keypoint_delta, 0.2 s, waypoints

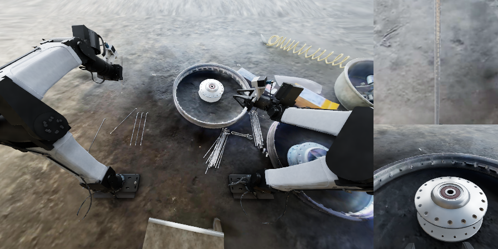R 259 420 356, -76 23 61, 63 2 78, 39. L -351 410 455, -1 87 49, 100 4 -6, 2. Camera 562, 0 91 41, 100 0 0

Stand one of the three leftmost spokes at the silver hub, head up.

R500500500497500497503500504 L552482534514467542523469543
